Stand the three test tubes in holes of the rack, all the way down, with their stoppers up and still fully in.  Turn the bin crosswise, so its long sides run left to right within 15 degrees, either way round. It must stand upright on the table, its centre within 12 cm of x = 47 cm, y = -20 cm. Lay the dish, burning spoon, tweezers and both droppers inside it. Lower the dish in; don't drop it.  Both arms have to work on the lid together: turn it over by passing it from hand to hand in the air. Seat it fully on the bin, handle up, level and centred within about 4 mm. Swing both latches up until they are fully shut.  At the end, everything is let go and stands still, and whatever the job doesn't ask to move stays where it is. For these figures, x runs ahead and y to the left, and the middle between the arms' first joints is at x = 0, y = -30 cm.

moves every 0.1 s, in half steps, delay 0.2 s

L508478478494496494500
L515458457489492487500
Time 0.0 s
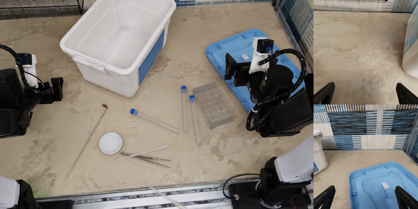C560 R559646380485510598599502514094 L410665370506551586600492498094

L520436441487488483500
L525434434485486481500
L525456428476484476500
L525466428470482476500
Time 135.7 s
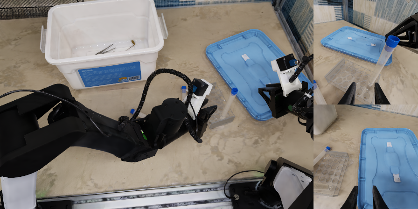C560 R570649351463554575589499545024 L534652341574532559566483427029

L455514517452472527500
L453514515450472529500
L453510511450474529500
L451508509450474527500
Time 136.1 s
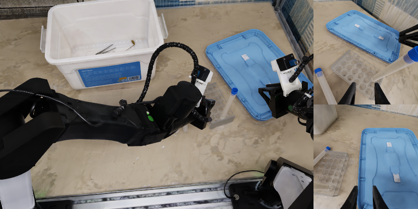C560 R570649351463554575589499545024 L532653345564552557575474439029

L450516504450476529500
L450530498448478530500
L450544494445480534500
L447552490443480536500
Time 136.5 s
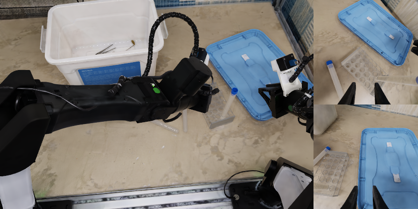C560 R570649351463554575589499545024 L529649350553567552584469455029

L445550488443480536500
L443544486443480536500
L443540486443478534500
L441538482441478536500
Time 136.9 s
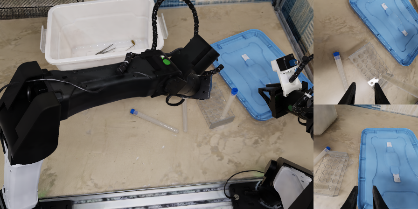C560 R570649351463554575589499545024 L526651353542582539590469470029

L439546478441480538500
L440550474441482538500
L442560464449486537500
L447562458460492533500
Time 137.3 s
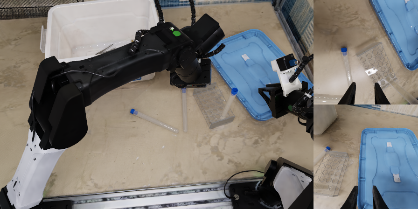C560 R570649351463554575589499545024 L524652357532591525594471485029

L451556454468494530500
L461544463476496524500
L470532472480496521500
L474530476483498519500
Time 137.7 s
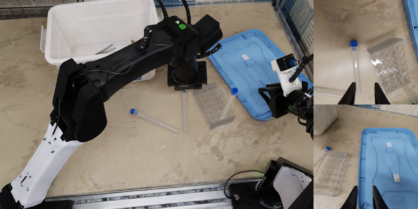C560 R570649351463554575589499545024 L520660356521597509598480495029

L474530476485498517500
L470534474483498519500
L470530474485498519500
L471528478487498517500
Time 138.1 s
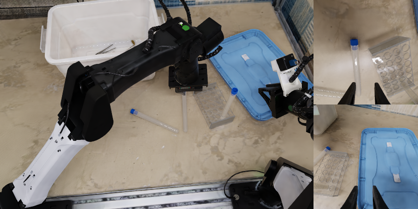C560 R570649351463554575589499545024 L520663356518598506598482496029

L471522478487498517500
L471514478489498515500
L473514480489498513500
L469514478489498513500
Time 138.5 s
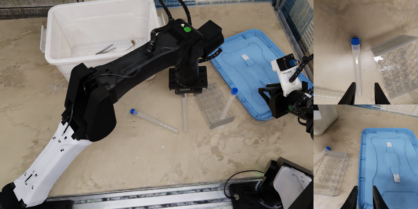C560 R570649351463554575589499545024 L520665355517599504599483497029

L469514478489498513500
L473514480491498513500
L479506484493500510500
L489502491498500506500
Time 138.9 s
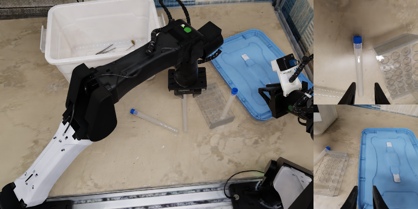C560 R570649351463554575589499545024 L519666354514599502599486497029

L492502495
hold
L500494500
L504488502
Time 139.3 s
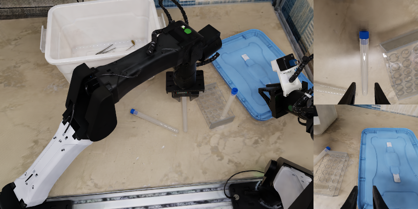C560 R570649351463554575589499545024 L517667353511599499599489498029

L506488502
L504488504
L502488504
L502488504
L502490502
L502490502
L502490502
L502490502
L502494502
L502496502
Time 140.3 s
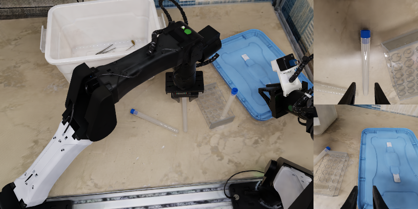C560 R570649351463554575589499545024 L517668352511599499599489498029

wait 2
L504518502498500502500
L506534504498498504500
L506548504496498506500
L500556500493500508500
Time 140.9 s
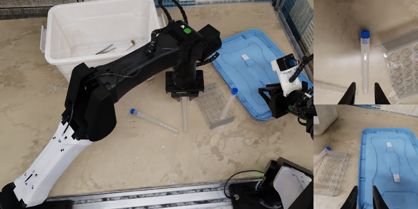C560 R570649351463554575589499545024 L517666353511599500599489498029

L498572496491500509500
L498578494491500509500
L498582494491500509500
L496582494491500509500
